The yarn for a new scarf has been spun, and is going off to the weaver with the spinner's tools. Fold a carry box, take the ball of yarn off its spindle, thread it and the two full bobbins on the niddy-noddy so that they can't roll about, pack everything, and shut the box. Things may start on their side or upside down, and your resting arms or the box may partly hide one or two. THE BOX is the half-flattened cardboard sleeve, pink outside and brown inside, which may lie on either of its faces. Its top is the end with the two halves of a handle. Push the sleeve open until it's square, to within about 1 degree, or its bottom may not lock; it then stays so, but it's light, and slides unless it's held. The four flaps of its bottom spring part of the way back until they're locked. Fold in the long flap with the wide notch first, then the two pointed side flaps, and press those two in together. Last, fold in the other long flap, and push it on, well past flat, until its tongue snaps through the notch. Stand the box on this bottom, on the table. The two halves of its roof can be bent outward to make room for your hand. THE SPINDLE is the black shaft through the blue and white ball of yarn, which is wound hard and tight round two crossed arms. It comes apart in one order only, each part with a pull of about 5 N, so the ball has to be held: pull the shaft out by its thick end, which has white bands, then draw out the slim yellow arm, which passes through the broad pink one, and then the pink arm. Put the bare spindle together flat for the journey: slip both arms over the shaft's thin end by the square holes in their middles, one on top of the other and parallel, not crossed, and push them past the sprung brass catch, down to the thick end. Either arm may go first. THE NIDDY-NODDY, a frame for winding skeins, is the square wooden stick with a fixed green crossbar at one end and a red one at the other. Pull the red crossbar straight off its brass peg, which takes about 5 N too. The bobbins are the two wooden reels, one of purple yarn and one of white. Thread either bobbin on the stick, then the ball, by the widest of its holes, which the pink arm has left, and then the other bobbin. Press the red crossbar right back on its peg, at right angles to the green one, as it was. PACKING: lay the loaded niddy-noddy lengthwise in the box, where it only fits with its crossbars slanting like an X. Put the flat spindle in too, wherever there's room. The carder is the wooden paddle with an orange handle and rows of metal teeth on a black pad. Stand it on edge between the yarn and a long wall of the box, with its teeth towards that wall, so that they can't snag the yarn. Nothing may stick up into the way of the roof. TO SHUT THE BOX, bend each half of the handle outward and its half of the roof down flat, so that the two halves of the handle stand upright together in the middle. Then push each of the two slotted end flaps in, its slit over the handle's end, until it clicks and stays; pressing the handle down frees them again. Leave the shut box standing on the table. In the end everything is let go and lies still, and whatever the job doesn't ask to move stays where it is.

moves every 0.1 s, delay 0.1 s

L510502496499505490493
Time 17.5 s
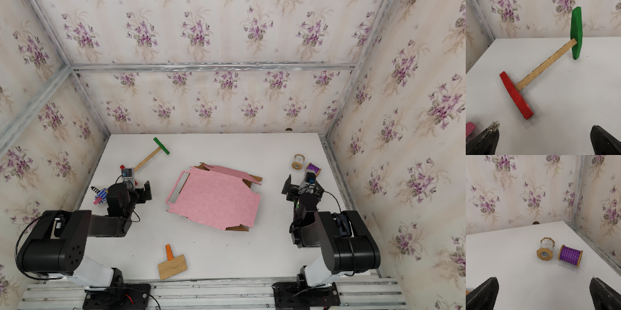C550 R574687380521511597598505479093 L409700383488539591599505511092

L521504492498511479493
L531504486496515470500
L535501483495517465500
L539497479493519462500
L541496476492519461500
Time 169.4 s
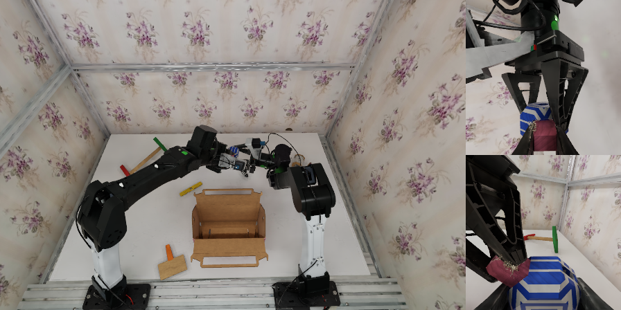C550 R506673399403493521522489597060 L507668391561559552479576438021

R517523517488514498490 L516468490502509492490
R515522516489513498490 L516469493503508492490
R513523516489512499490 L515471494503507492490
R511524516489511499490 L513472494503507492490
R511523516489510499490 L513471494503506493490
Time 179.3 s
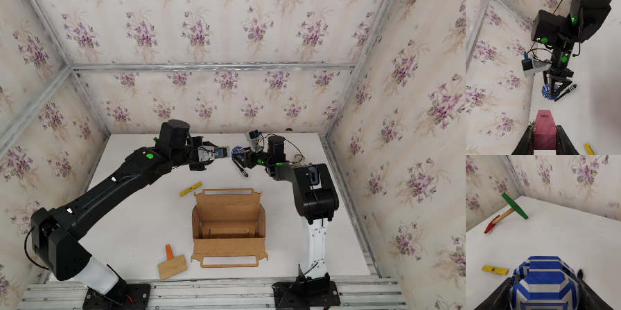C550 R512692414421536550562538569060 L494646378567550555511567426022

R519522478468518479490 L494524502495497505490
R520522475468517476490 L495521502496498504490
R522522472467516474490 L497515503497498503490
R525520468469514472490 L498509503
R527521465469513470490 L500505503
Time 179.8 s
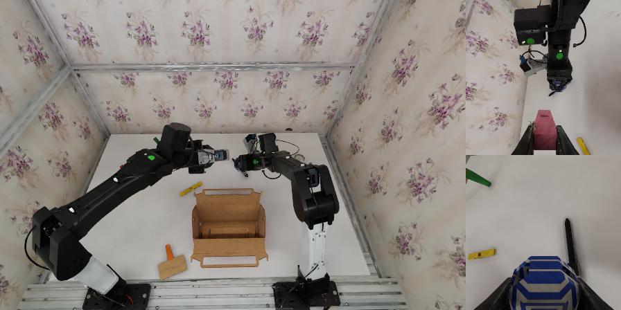C550 R516700407446573541583539540060 L493651378563555555510564424022

R531525457469511467490 L500503502
R535527451467509465490
R538523446468507465490
R540515445470505465490
R537515451476503470490
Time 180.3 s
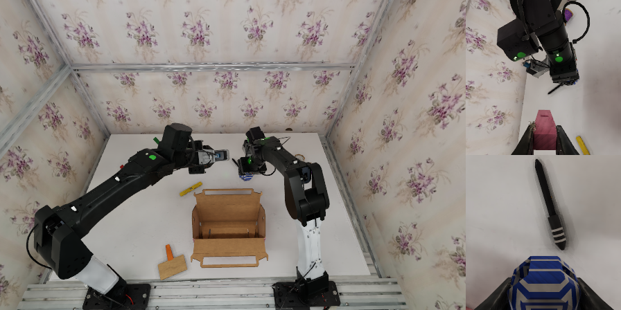C550 R523706395480597516596516522060 L492652379562556555510564424022

R533518458480502475490
R526527469486501483490
R519534481491501489490
R514527487495500493490
R510518491497500495490
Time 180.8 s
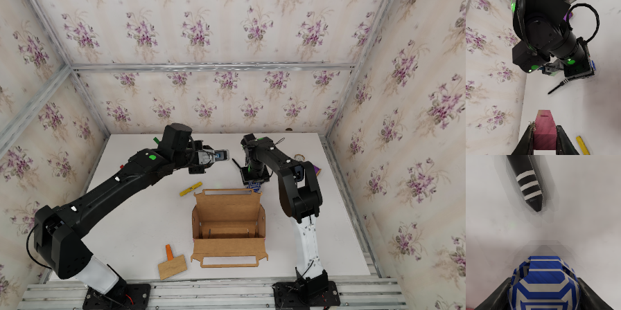C550 R529714387498600502598501520060 L492652379562556555510564424022

R507508494498500497490
R506503495499500497490
R507503493498500497490
R507503492497500497490
R506503492497500497490
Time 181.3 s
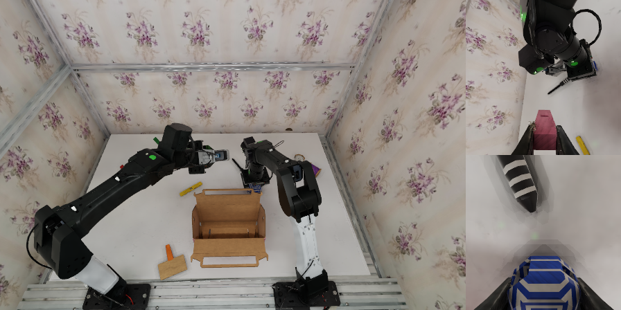C550 R530716387499600502598500520060 L492652379562556555510564424022

R505501494
R504501495
R503500496
R502500497
hold
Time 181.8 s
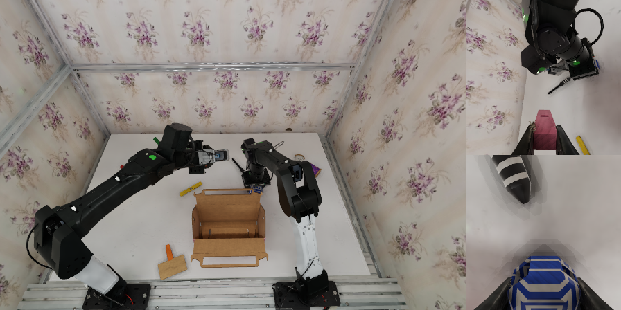C550 R531716385502600500598499520060 L492652379562556555510564424022

hold
hold
hold
R499499501501500501524
R499499501501500501524
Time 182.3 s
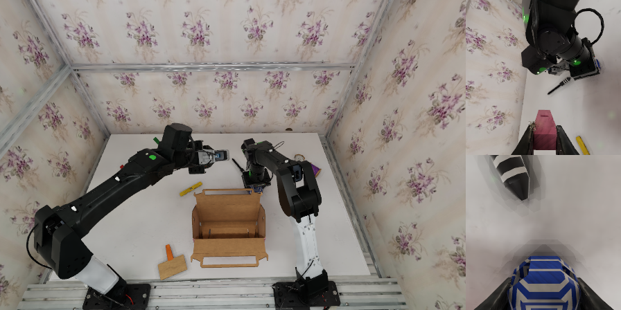C550 R531716385502600499598498520061 L493652379563556555510564424022

R499499501501500501521
R499498502
R498498502
R498498502
R498478502
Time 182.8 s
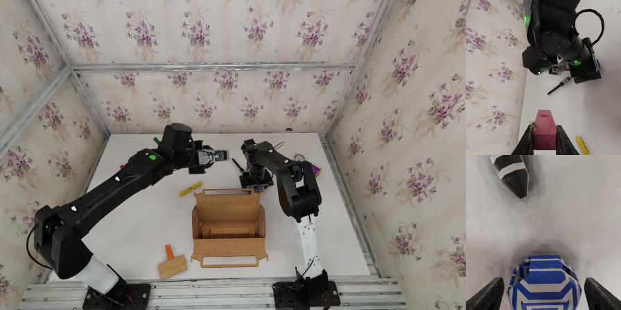C550 R531717385502600499598498520082 L493652379563556555510564424022

R499459501
R497444504502498501463
R496436508504497502463
R492455523509489505480
R490477536512481508500
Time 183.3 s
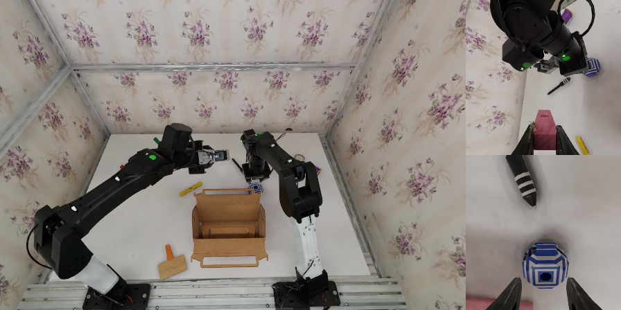C550 R529702389500600505598499522046 L493652379563556555510564424022

R486495549517474509500
R485503562521470509500
R487507551517477507500
R490508534511484505500
R492504518505491503500
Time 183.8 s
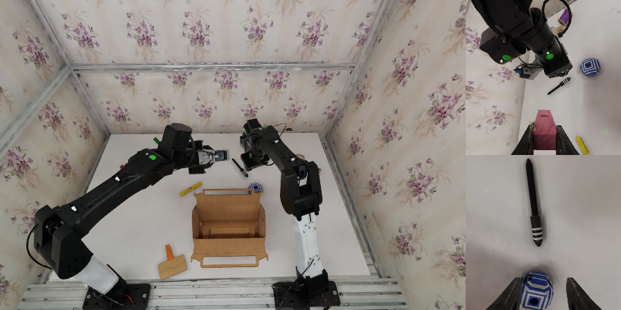C550 R527701404489597521588500547046 L493652379563556555510564424022

R494502511503495503500
R496503509502497502500
R496504508501498502500
R497504507
R499503505
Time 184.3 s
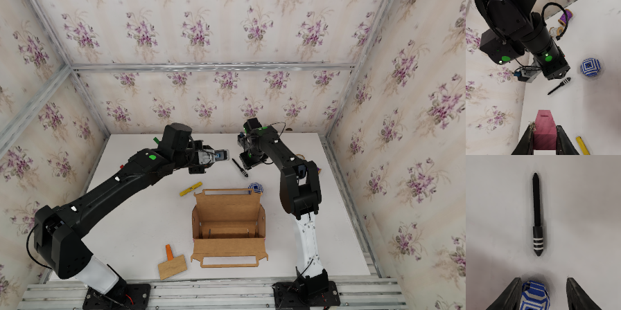C550 R525701406486596523586500551046 L493652379563555555510564424022

R500501502
hold
hold
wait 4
R491516500507498494500
R483532501514496488500
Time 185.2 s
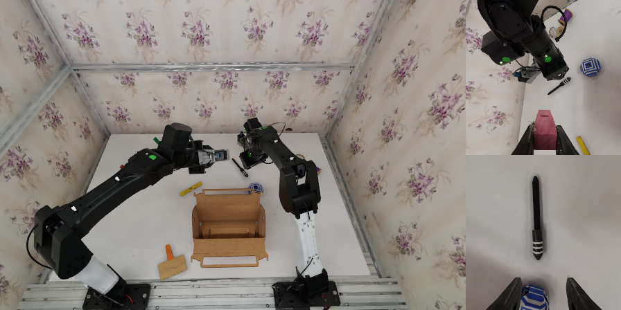C550 R525702407485596524586500551046 L493652379563555555510564424022

R484539502514497488500
R484526508513497491500
R491511522514500496500
R500515525510502497500
R506518515505502497500
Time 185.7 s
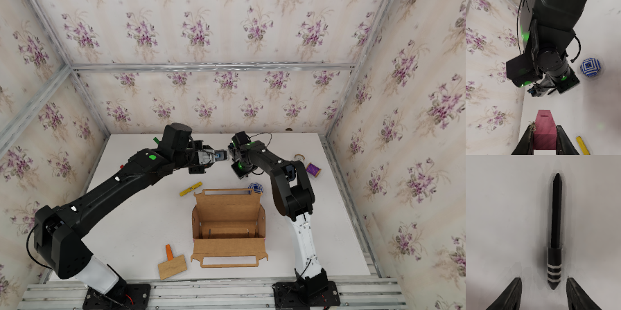C550 R518714408492594534583487555046 L493652379563555555510564424022

R507517507501502497500
R506507504502501497500
R505501503502501497500
R505501502502501497500
R505502500501501497500
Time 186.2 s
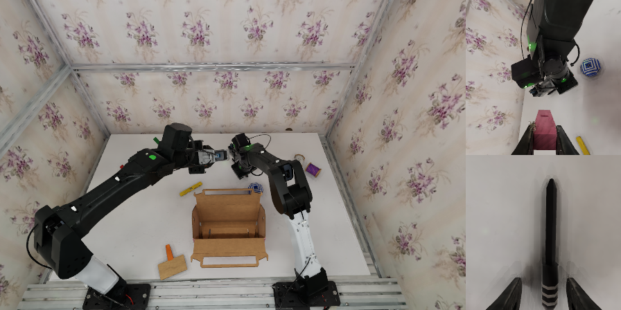C550 R518718410493594535583486554046 L493652379563555555510564424022

R504502500
R503503498
R503503498
R502503497
R501501498
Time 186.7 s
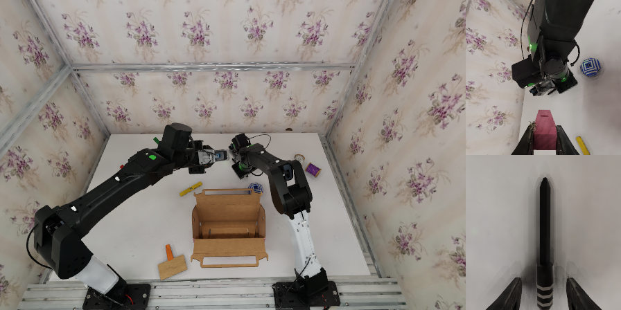C550 R520719410496593536583484553046 L493652379563555555510564424022

hold
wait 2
R499501500497500505500
R500502500495500509500
R499503500492500513500
R498504499490500515500
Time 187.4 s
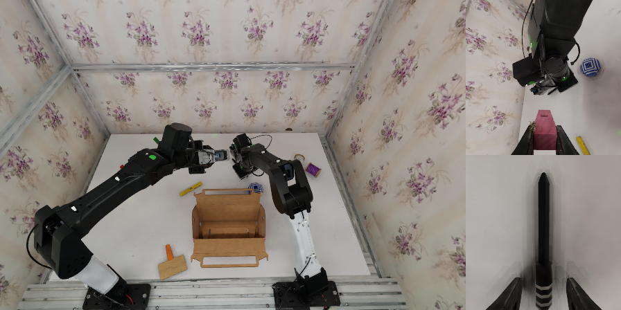C550 R521719410492594533584488553046 L493652379563555555510564424022

R495504499492499512500
R492502498495498509500
R491501497496498506500
R492501498497498504500
R493501498498499503500
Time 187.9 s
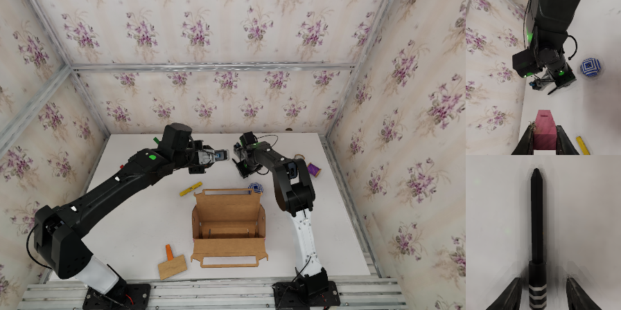C550 R521720410485595528585498553046 L493652379563555555510564424022

R494500500498499503500
R495500500
R496500500
R498501499
hold
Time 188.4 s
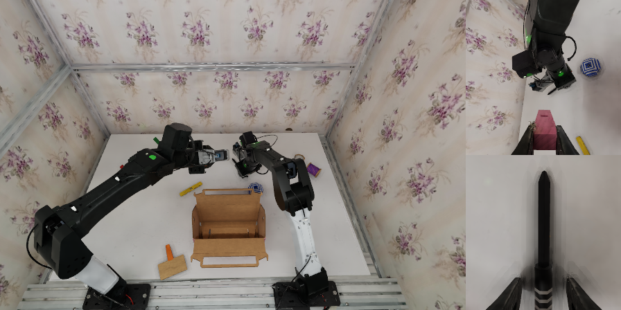C550 R520720410482595526584501554046 L493652379563555555510564424022

hold
hold
R500500500500500500460
R500500500501500500460
R500500500501500500475
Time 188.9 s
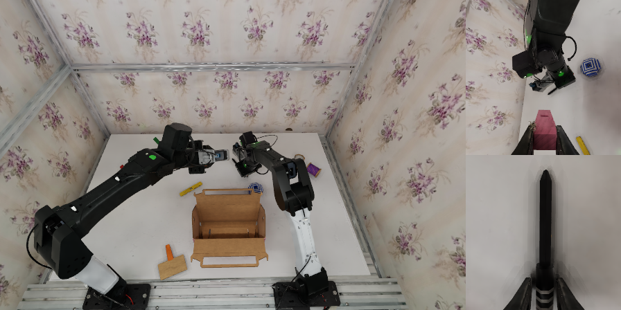C550 R520720410482595526584501554015 L493652379563555555510564424022

R500500500501500500486
R500500500500500500486
R500500500500500500486
R501486499 L498510500491499497490
R501471498501499500490 L496521501481497495490
R495465500503492503490 L493530500472494493490
R489461502507485506490 L491537496465493492490
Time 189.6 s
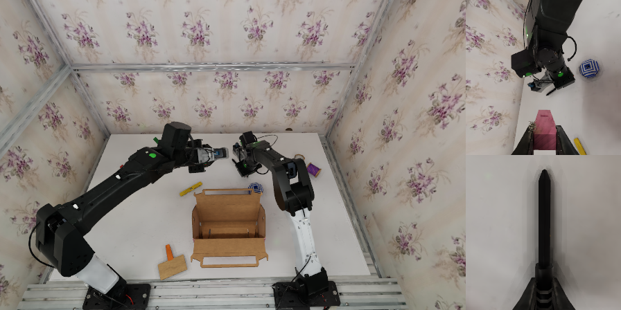C550 R520719409482595524584502555015 L492654381564558551514556419021

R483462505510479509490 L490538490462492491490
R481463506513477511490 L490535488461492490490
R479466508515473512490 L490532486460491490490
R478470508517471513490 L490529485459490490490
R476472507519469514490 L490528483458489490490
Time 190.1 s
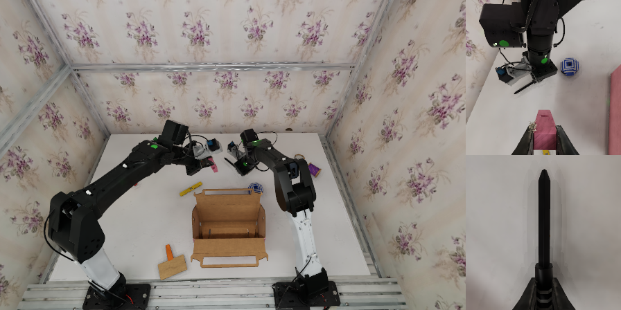C550 R513715409465590525566505575015 L487666382566567533529518406021

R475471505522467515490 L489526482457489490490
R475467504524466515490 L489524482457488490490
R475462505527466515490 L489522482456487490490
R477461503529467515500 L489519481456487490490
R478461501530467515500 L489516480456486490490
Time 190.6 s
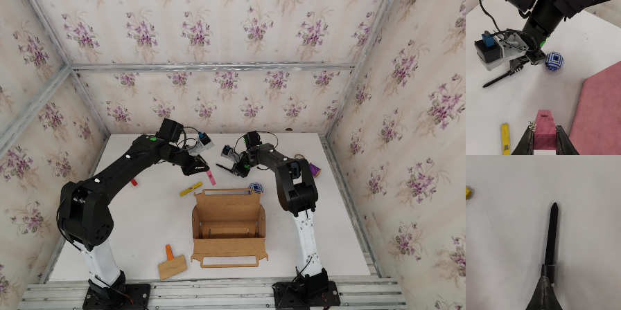C550 R506714409443578524533495594000 L482673381571569514544473414022

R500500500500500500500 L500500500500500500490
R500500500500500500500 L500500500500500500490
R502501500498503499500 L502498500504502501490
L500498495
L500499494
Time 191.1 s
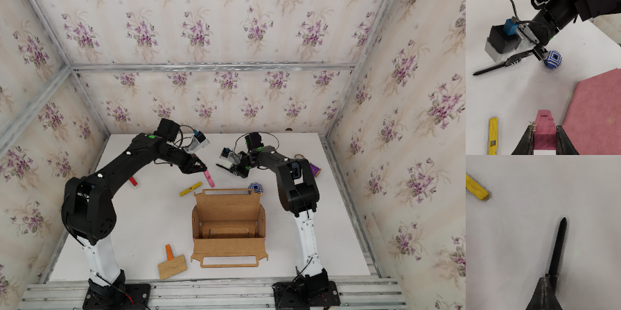C550 R504713409438575524526491596000 L481675382572568512547465419022

L500499494
R504499499497504498540 L500499494
R507499498495508496540 L500499494
R510499498493511495532 L500499495
R513498497491514494507 L500499495
R514495498491515493500 L500499495
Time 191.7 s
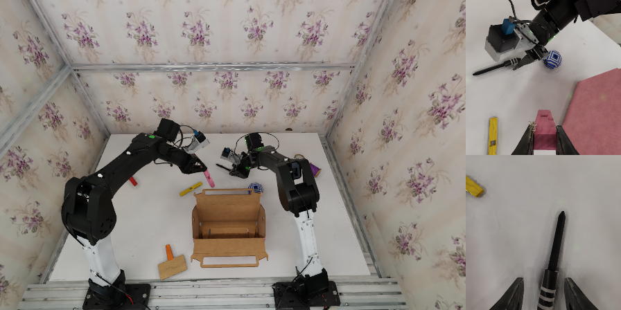C550 R507715409443578524533495594045 L481675382572568512547465419022

R514492498491515493500 L500499496
R511489500493514494500 L500499497
R509487502495513494500 L500498498
R506490503496512495500 L501498498
R503492504497510496500 L501498499
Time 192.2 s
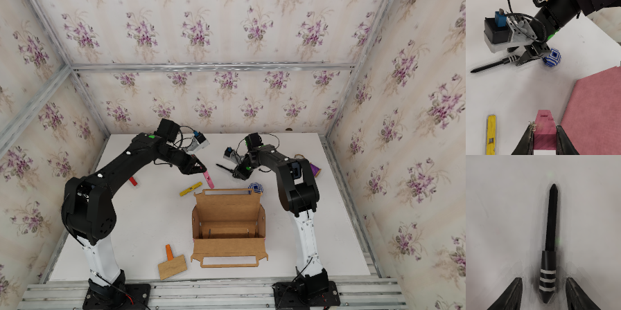C550 R511717408453585523546502589045 L481675381572569510547464419022

R499496505498507497500 L501498499
R496499505499505498500 L500498500
R495503505499504499500 L500498500
R496506503499503499500
R496507504
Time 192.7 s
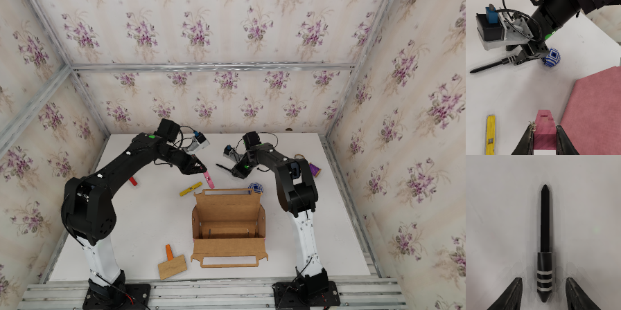C550 R510717408456586524551502586045 L481675381572569511546464419022

R496505506
R495505507
R494505507
R495503506
R496499506
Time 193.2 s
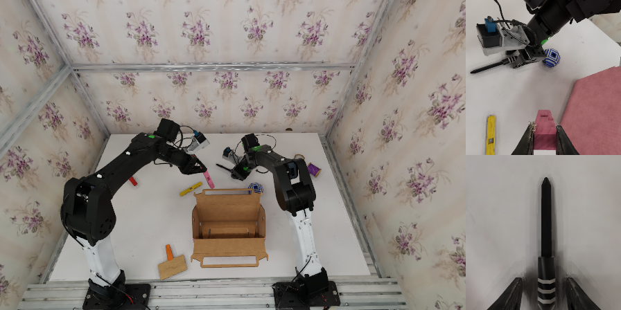C550 R509720409456587524551503586045 L481674381572569511546464419022

R497499505
R498499505
R498499505
R498499505
R498499504
R499499502
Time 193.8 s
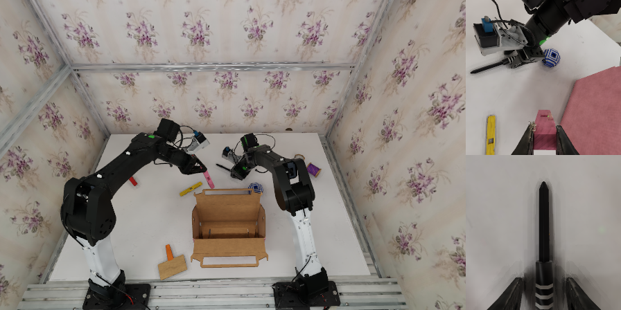C550 R509720410456587525552502585045 L481674381572569511546464419022

hold
hold
hold
R500500500500500500460
R500499500500500500460
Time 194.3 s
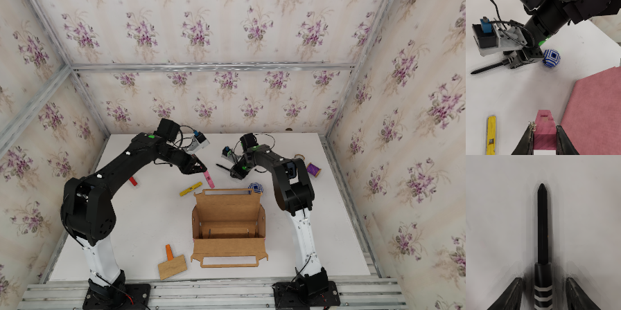C550 R509720410457587525552502585025 L481674381572569511546464419022

R500500500500500500475
R500500500500499500486
R500500500500499500486
R500500500500499500486
R501486498 L495495496508503506490
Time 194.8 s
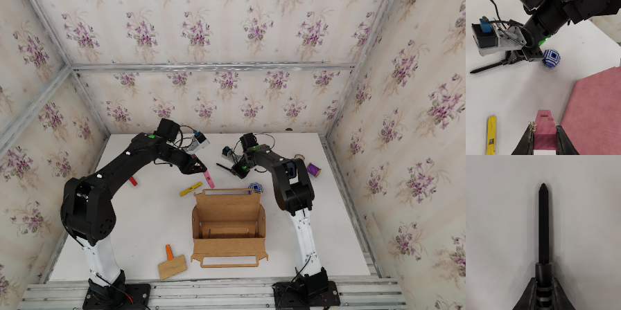C550 R509720410457587525552501585015 L481674381572569511546464419022

R502472497 L489489493516507513490
R498460491499496501490 L484483489523511518490
R494451485499492503490 L479480487526513522490
R485445472497484507490 L475481487526514525490
R475438461497477511490 L472483488526514527490
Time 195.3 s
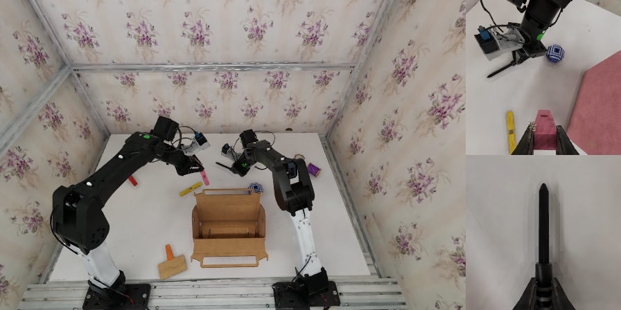C550 R508713408456588520549505587015 L477667377562575521539494408022

R469434453496473515490 L470484488525514528490
R467434446496471517490 L468481488524514529490
R469433442495471518490 L466480487523515530490
R472432440495472520490 L465479486522515531490
R474428440496473521490 L467480487520514529490
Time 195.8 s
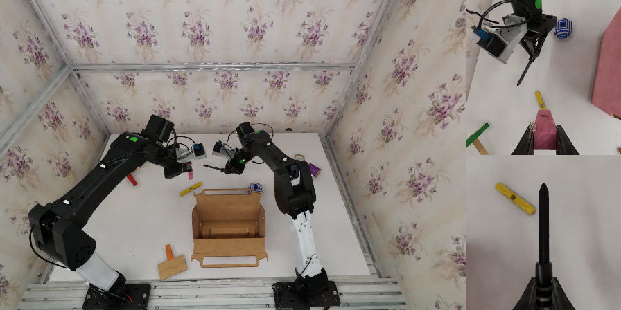C550 R497696394440580499519516597015 L468660372543583536517531407022

R477425439496474522490 L470481488518512527490
R481430445497478521490 L485488492514509523490
R485436450497481520490 L500495495511507519490
R492453462497487515490 L503500500506504513490
R496465474498492511490 L499500503503501509490
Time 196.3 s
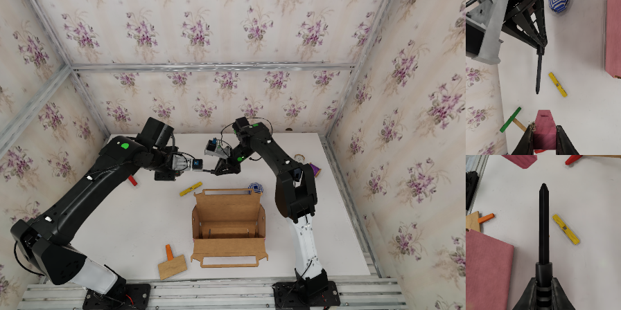C550 R490679380428567480492520598015 L466655366530584545493549413022

R499474482499495507490 L493500507502498506490
R499476486500497506490 L494500506501498504490
R499477487501497506490 L494502506500498504490
R499477488501498506490 L495502505500498503490
R500480490501498505490 L497502505499499503490
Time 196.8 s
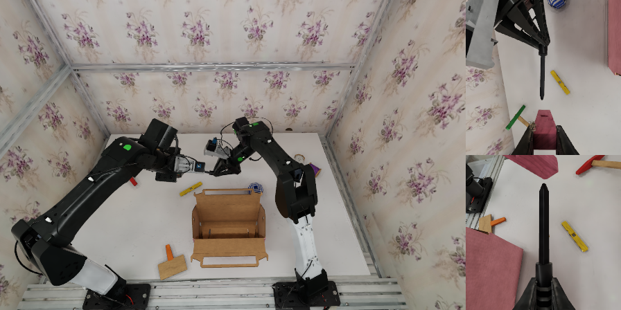C550 R489675377426564478489521597015 L465654367527584547492551414022

R500487492499499503490 L498503503
R500498495 L499503502
R501506499 L498502500
R501507500
R500507501
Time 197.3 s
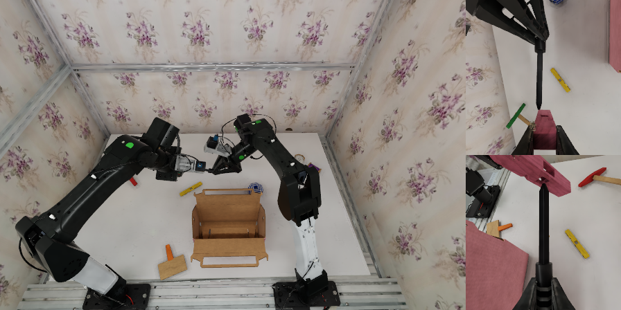C550 R489671375424561477487520597015 L465655368525585546491550414022

R500506501
R500505502
R500505502
R500504502
R500504502
R500504502
R500504502
R500504502
R500504502
R500502501
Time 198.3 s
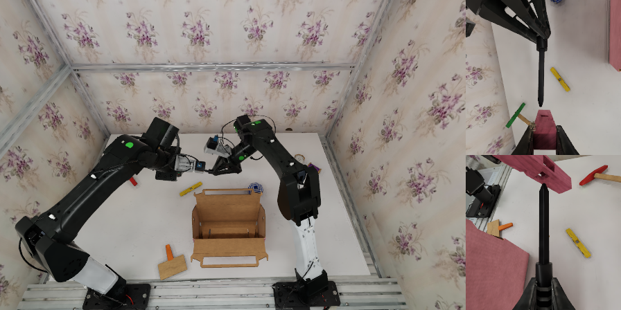C550 R489672375424561476487521597015 L465655368524585546491550414022

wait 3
L502500501500501498490
L502500502499502497490
L503500503499503496490
L505500504499504496490
L506500503499504496490
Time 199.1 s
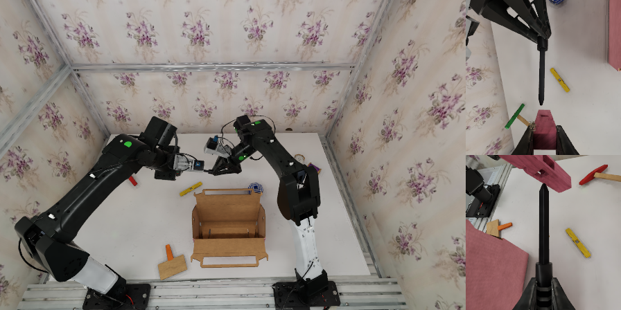C550 R489672375424561477487521597016 L464655368527585545491549413022

L506500503500503497490
L506500503
L505499503
L505499503
L504499503
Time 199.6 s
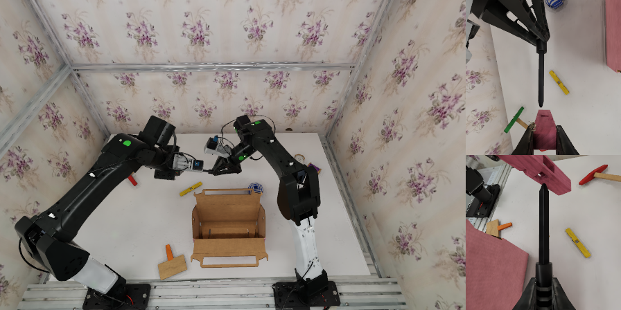C550 R489672375424561477487521597016 L465655368529585544490548413022

L504500503
L503500502
L502500501
hold
hold
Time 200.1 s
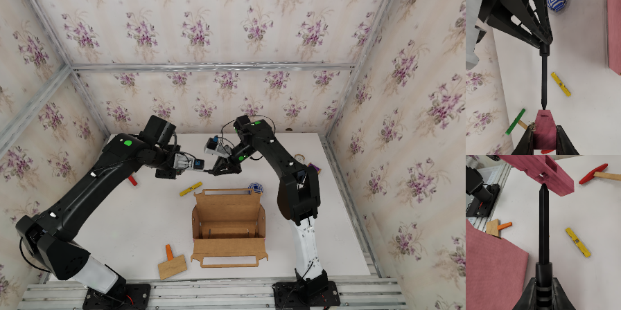C550 R489672375425561477487521597016 L466655369530584544490549413022

hold
L503502500
L507504500
L509504501
L510504501
L510504500
L509503501
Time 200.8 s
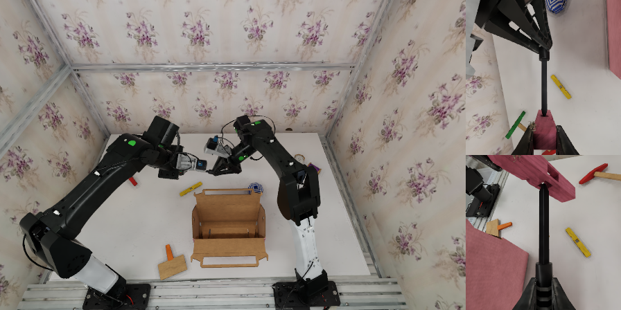C550 R489672375425562477487521597016 L468657369531585543489548413022

L510502501
L510503502
R499497500 L512503502
R499497500 L513503502
R499497499 L513503502
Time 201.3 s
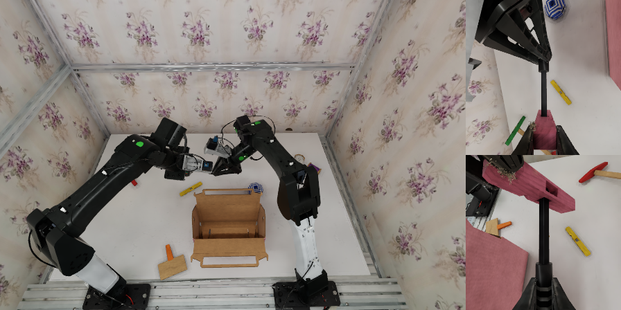C550 R489673375425562477487521597016 L473658369531585543488548413022

R498497500 L511502502
R498496500 L509501502
R498496500 L508501501501497500490
R498496500501499501490 L508501502
R499497500 L508501502
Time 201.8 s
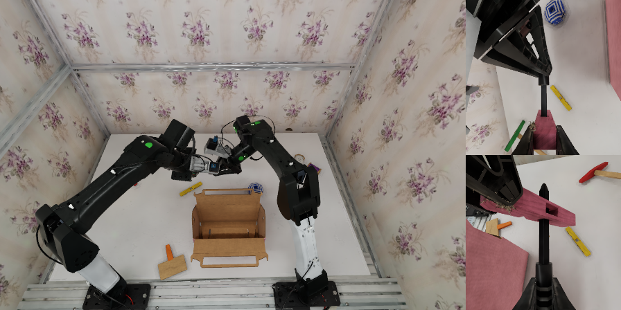C550 R489672375425562477487521597016 L477659370531585543488549413022

L504501502501497500490
R501500500 L500501502501497501490
L498501501501497501490
L498501501500497501490
L498501501500497501490
L498501501500497501490
L498501501500497501490
